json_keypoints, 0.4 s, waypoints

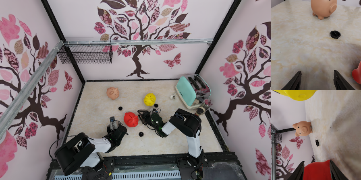R 334 22 50, 70 66 -26, -25 -11 -96, 47. L 260 216 37, 86 17 -47, 21 -98 4, 59. Camera -116 76 895, 64 -3 -77, -4 -100 1
{"right": {"points": [249.9, -57.3, 81.6, 342.9, 25.6, 82.6, 325.8, 18.2, 17.8]}, "left": {"points": [156.3, 195.3, 94.0, 268.6, 177.5, 38.9, 251.7, 254.4, 35.9]}}

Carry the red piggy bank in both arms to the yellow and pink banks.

{"right": {"points": [259.6, -43.6, 78.4, 353.2, 38.4, 77.4, 335.6, 30.7, 13.6]}, "left": {"points": [174.2, 186.0, 94.8, 287.1, 165.9, 42.0, 270.5, 242.9, 36.2]}}
